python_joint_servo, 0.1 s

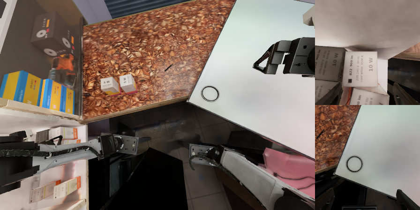R joints -13 78 99 -84 -6 -11, 276 -285 315, 46 -1 -89, -2 -100 0, 93. L joints 116 97 58 -51 42 90, -20 535 83, 60 29 -75, 43 -90 0, 77. Camera 65 -6 567, 28 10 -95, 12 -99 -7
right.servo_j([-0.230, 1.357, 1.720, -1.463, -0.096, -0.188])
right.gripper.move(0.093)
left.servo_j([2.021, 1.688, 1.006, -0.888, 0.729, 1.573])
left.gripper.move(0.077)

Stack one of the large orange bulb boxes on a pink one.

left.servo_j([2.015, 1.699, 1.029, -0.899, 0.774, 1.565])
